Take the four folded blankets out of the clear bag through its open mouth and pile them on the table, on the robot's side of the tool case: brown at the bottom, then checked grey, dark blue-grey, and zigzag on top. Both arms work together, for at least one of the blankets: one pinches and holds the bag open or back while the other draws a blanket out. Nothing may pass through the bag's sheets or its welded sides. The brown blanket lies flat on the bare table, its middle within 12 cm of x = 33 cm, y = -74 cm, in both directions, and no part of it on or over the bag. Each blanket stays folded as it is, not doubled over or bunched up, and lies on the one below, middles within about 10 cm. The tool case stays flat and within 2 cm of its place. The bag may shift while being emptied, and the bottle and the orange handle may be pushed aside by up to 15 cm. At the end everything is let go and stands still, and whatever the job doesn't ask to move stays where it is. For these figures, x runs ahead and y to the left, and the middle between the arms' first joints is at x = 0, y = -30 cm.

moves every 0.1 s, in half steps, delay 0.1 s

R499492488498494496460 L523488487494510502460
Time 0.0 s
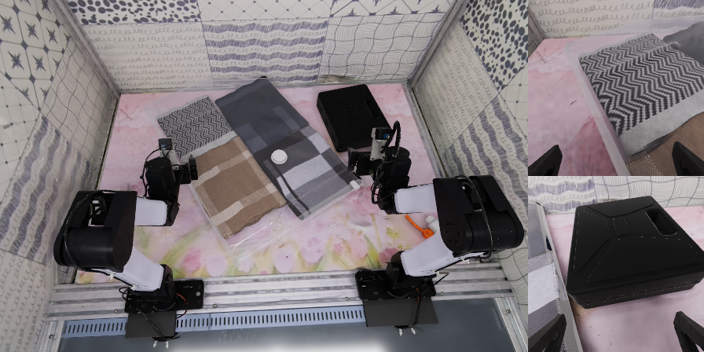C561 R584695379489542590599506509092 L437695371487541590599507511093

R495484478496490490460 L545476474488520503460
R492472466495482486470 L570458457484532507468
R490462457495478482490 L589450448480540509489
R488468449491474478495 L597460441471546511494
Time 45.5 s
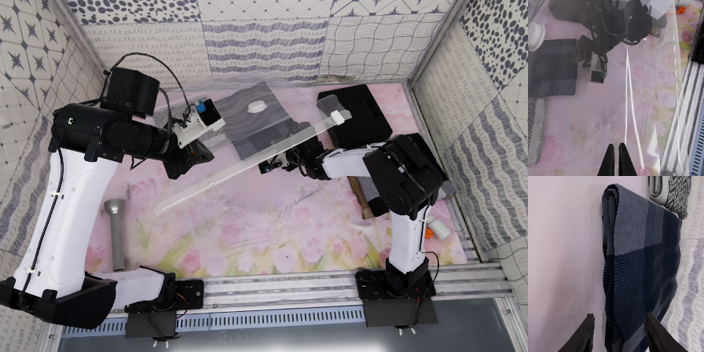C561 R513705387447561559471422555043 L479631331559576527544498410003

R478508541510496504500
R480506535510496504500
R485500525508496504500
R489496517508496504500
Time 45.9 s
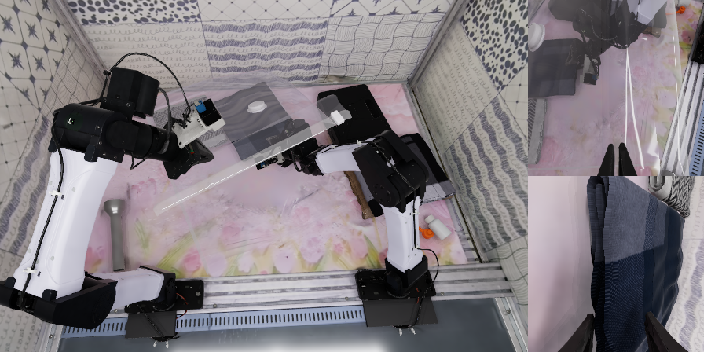C561 R510707392447560560472421555043 L479631331559576527544498410003

R494496510508496502500
R494496508506496502500
R494496510506496502500
R494496508506496502500
R494496508506496502500
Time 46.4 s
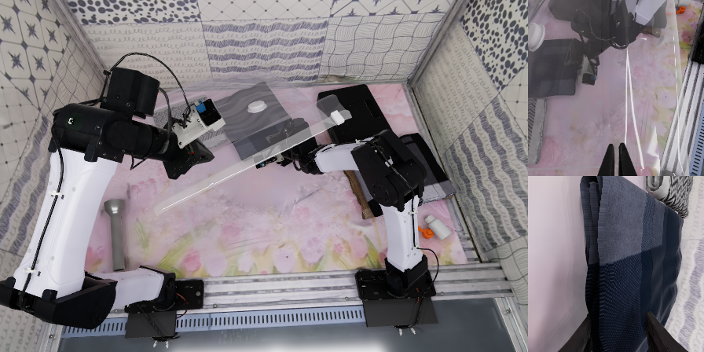C561 R510707392446560560472421554043 L479631331559576527544498410003

R496498506506496502500
R498498504
R498498502
hold
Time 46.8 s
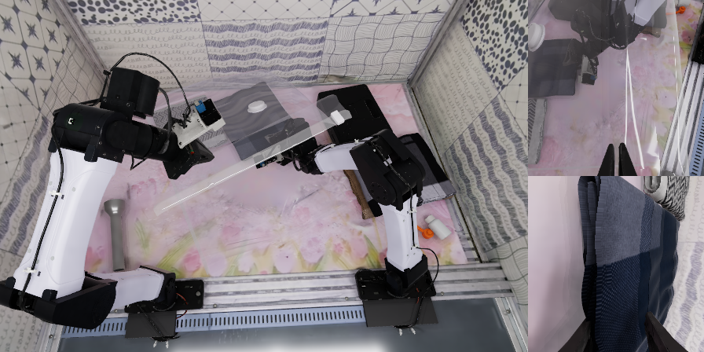C561 R509707393445558560471419552043 L479631331559576527544498410003

hold
hold
hold
hold
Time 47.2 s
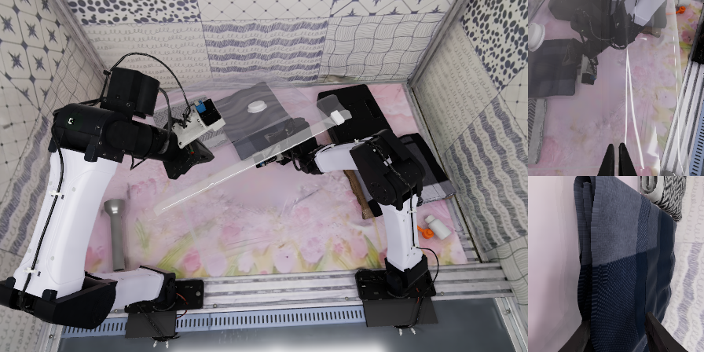C561 R509706393444557560472419551043 L479631331559576527544498410003

R502504498
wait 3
R502502498498500500460
R502502498498500500460
R502502498498500500478
R502504498498502498489
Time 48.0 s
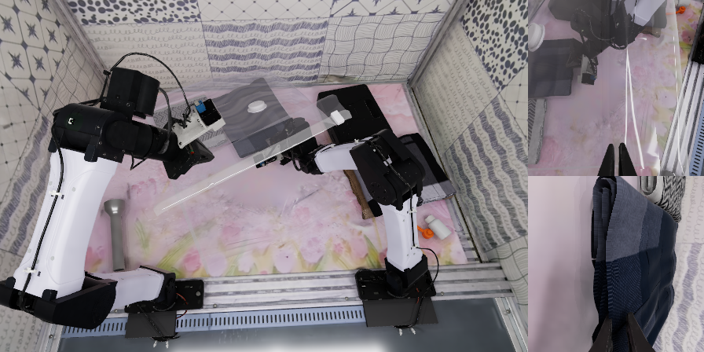C561 R509706393444557560472419551009 L479631331559576527544498410003

R502504500498502498491
R504504500498502498491
R502502500498502498491
R511496481
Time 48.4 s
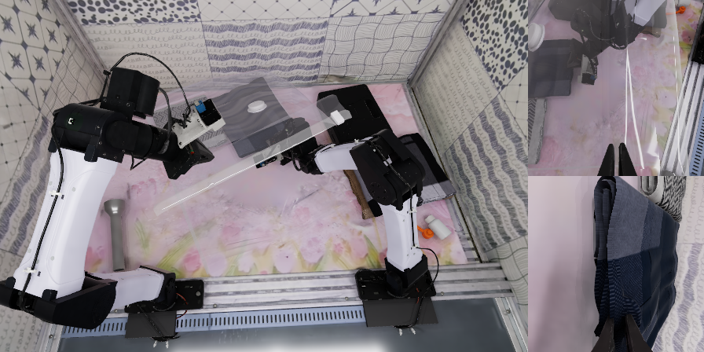C561 R509706393444557560472419551009 L479631331559576527544498410003

R520490463
R533480438
R538462426
R538444418504500502491
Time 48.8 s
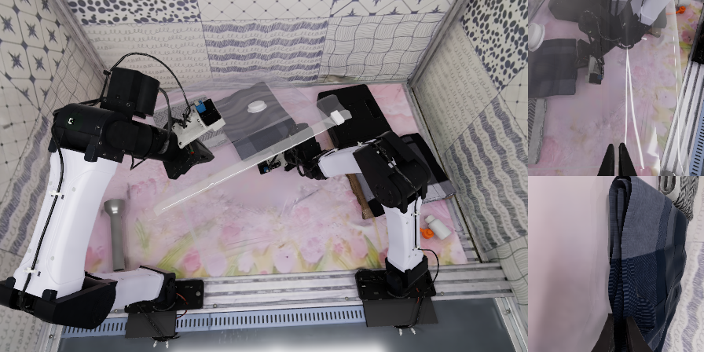C561 R515708385446561558469422554009 L479631331559576527544498410003

R532436415506498504491
R535428398504498504491
R538424382502496504491
R545418362500494502491
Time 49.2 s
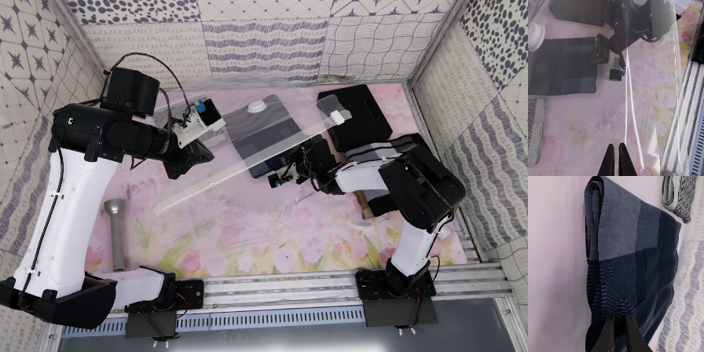C561 R522701369446562557468422554009 L479631331559576527544498410003

R549418350496494500491
R551424354492494498491
R551430360488494495491
R552436372484496491491
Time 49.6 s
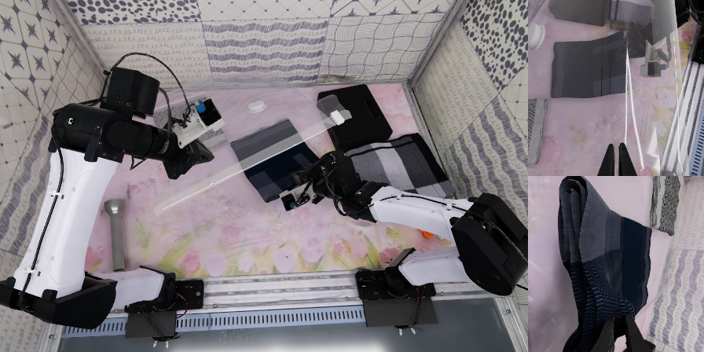C561 R529685347442560555467421551009 L479631331559576527544498410003

R556440377483496487491
R560434381481496485491
R558416387483496487491
R555400397485498489491
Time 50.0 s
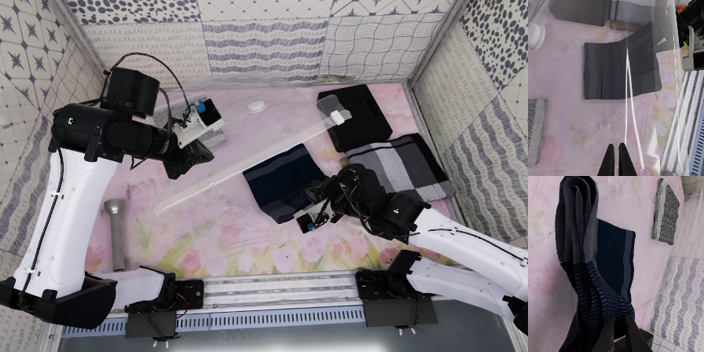C561 R536673329442566548461426554009 L479631331559576527544498410003

R555400399485498489491
R555414409485500489491
R554422419487500489491
R551436436490504492491
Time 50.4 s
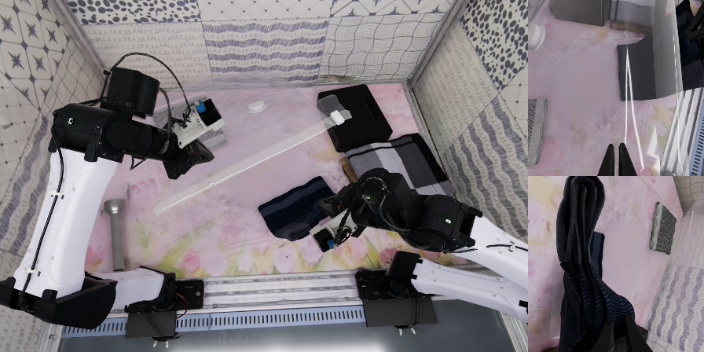C561 R540657313442571540455431556009 L479631331559576527544498410003

R546442450492506494491
R535462472496508496491
R527476489500508500491
R518486501502508502491
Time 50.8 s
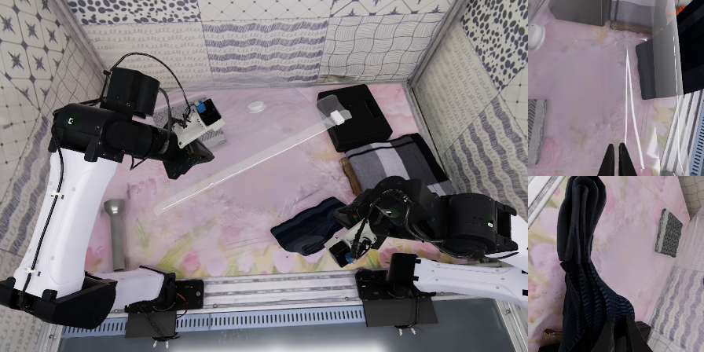C561 R545651307445575537451435559009 L479631331559576527544498410003

R512486503504506504491
R506482504504504506491
R504480504506504508491
R502480504506502508491
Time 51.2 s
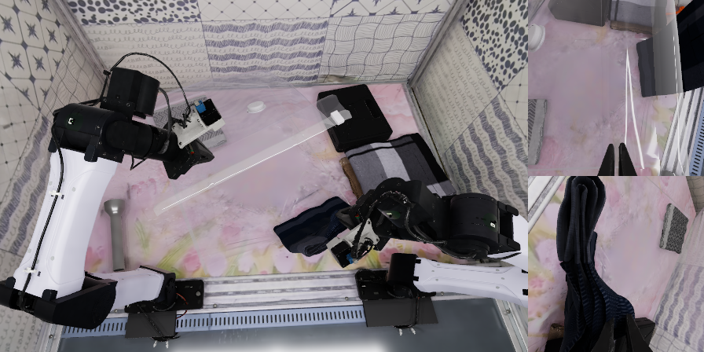C561 R546651307447576538452436560009 L479631331559576527544498410003

R500482502504502508491
R498486502502500506491
R496492500
R496496500
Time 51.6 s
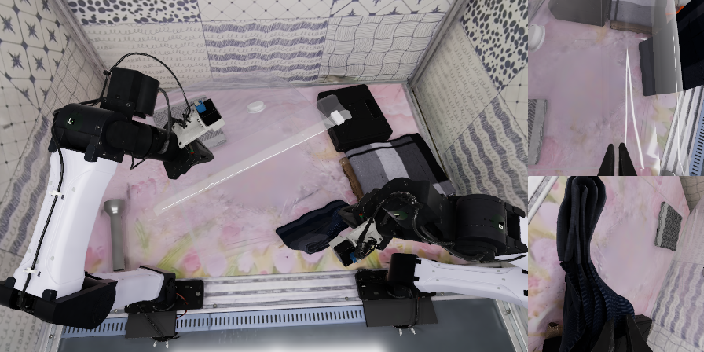C561 R547649307445574540454434559009 L479631331559576527544498410003

R496496500
R496496500
R494496498
R496498500
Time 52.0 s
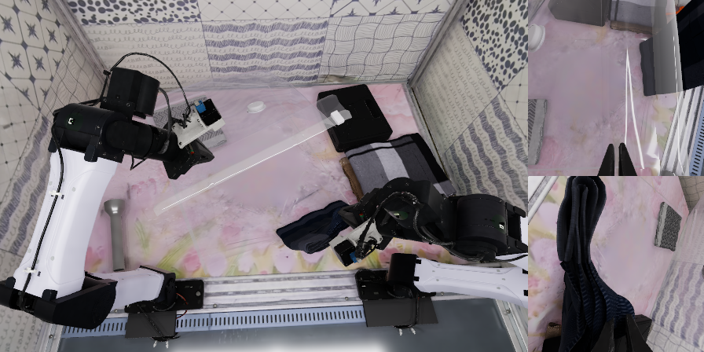C561 R547649307445573540454434559009 L479631331559576527544498410003

R496498500
hold
hold
hold
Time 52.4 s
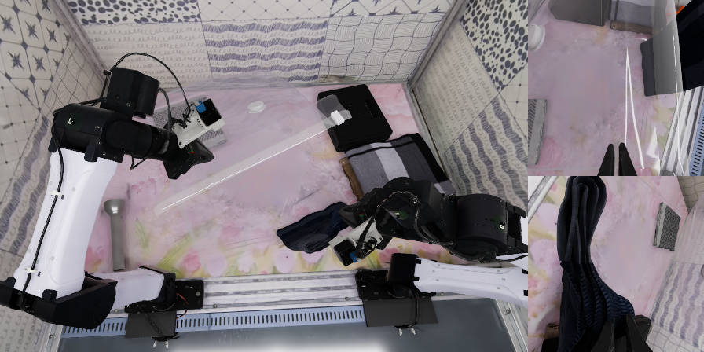C561 R547649307444573540454433559009 L479631331559576527544498410003

hold
hold
hold
R519478517502508500491
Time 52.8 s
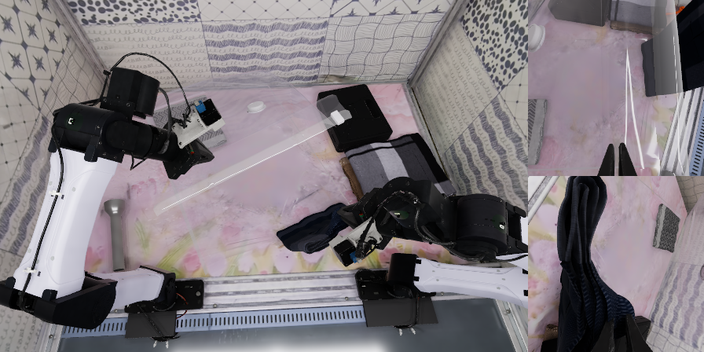C561 R546649307444573539454433559009 L479631331559576527544498410003

R538454534502516500491
R562426551504526500491
R573420554502526496491
R584426548500526494491
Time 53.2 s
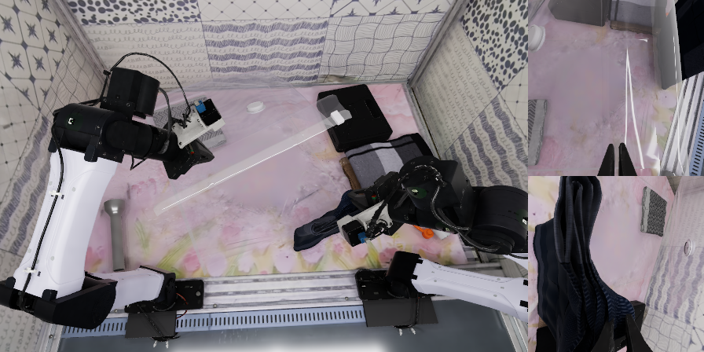C561 R554636317448568552468429562009 L479631331559576527544498410003

R586436542498524492491
R587456530496524494491
R585468522494524496491
R592482512494532498491
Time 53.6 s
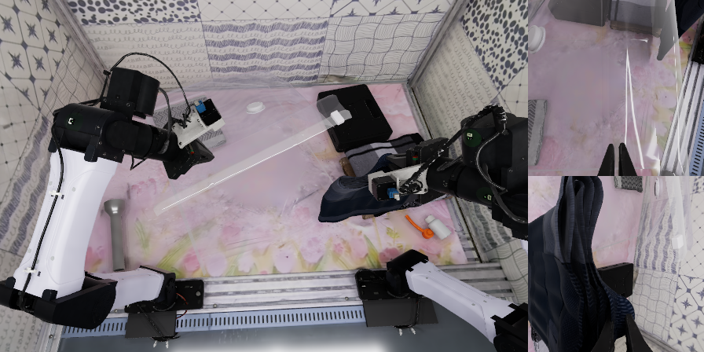C561 R572623327465566567485426566009 L479631331559576527544498410003

R598484509494540500491
R604490509496548500491
R608494511496554502491
R607504527498554504491
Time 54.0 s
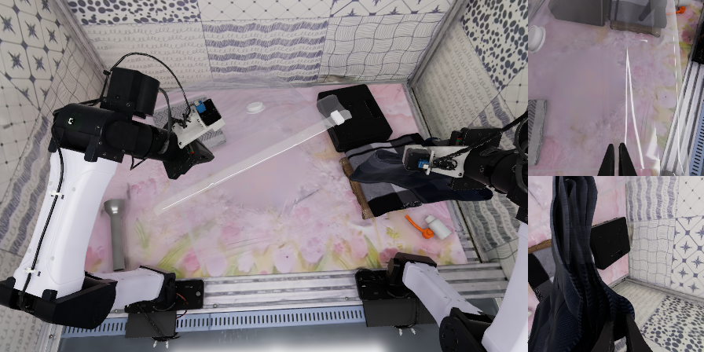C561 R593618331492564576507424565009 L479631331559576527544498410003

R610508541500556506491
R621508572502562504491
R639510597506574502491
R660512620506590500491
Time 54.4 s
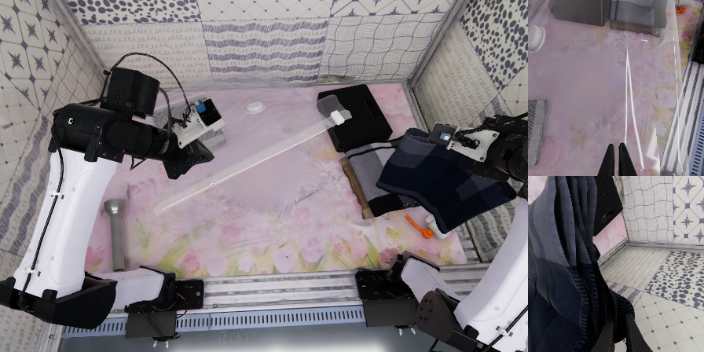C561 R610618339514564575527424560009 L479631331559576527544498410003

R674512631506600498491
R672504631510602494491
R666490622514604491491
R645476601519596487491
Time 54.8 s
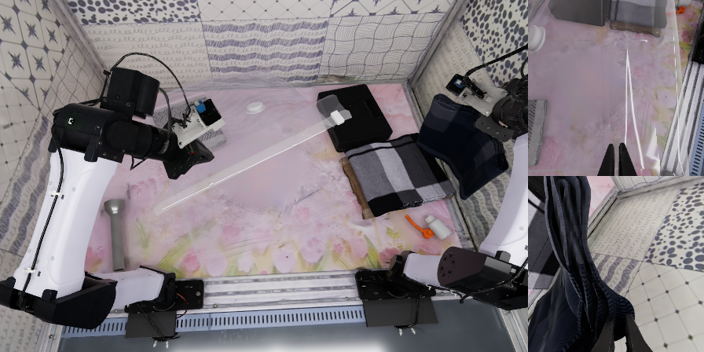C561 R635625362543569558551428548009 L479631331559576527544498410003

R624468584519586487491
R590478552515568489491
R563490529510552492491
R516512497504534496491
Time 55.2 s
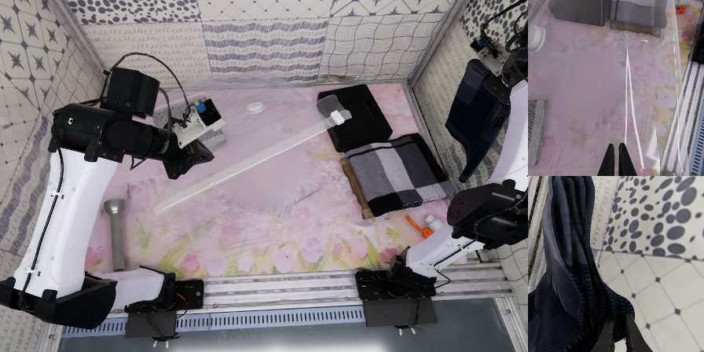C561 R651623377564562545559423524009 L479631331559576527544498410003

R485522481500522498491
R455536472498514500491
R440538467500512502491
R422526460504512502491
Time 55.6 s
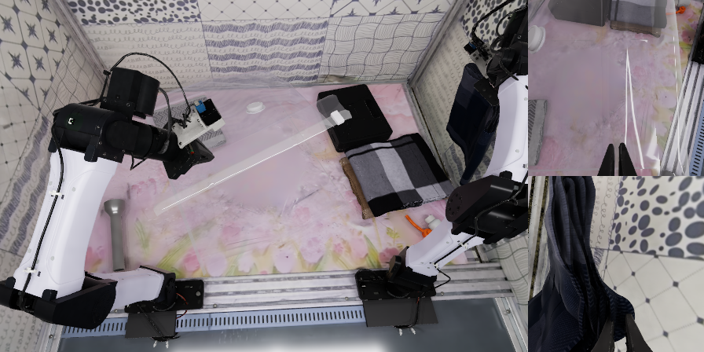C561 R646631376564566539562425525009 L479631331559576527544498410003

R412516456506512502491
R402526451504512506491
R401540445499514512491
R403568441491516522491
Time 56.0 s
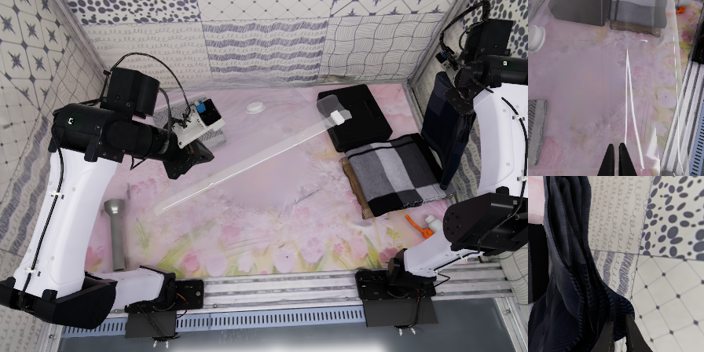C561 R629634373560567543565427523009 L479631331559576527544498410003

R405588437487516529491
R405608435480516537491
R401622435478514545491
R403622437480512547491
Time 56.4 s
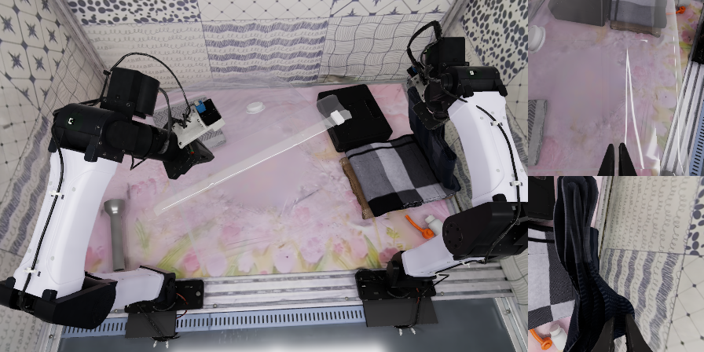C561 R613647369549579537576440525009 L479631331559576527544498410003

R405618441482510547491
R409614443484510545491
R410612450486508543491
R412616456486508541491
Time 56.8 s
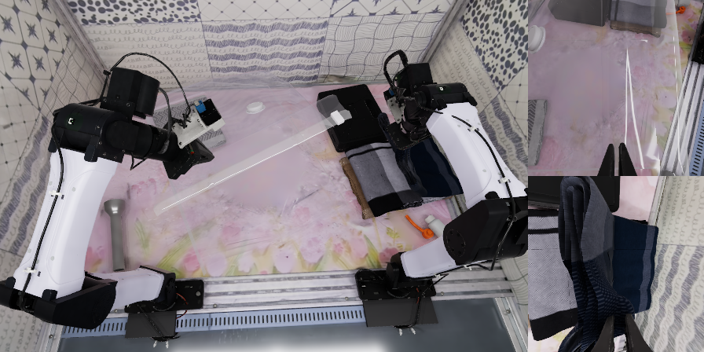C561 R599665363531590529588461527009 L479631331559576527544498410003

R414618458486506541491
R420610464488508539491
R426604466488506537491
R435586471490506532491
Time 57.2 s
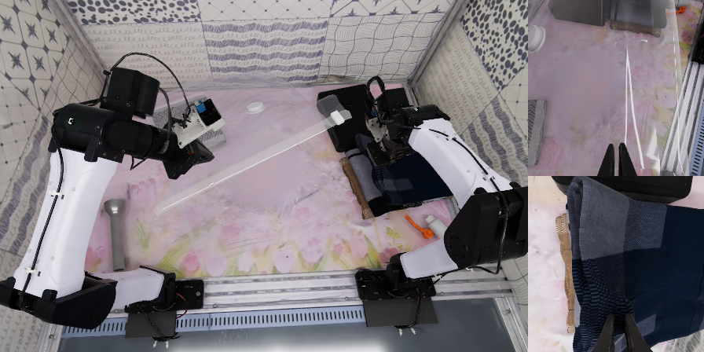C561 R588682358514596523594480527009 L479631331559576527544498410003

R443574473491504528491
R461550478493504518491
R475534481493502512491
R487524481492502506491
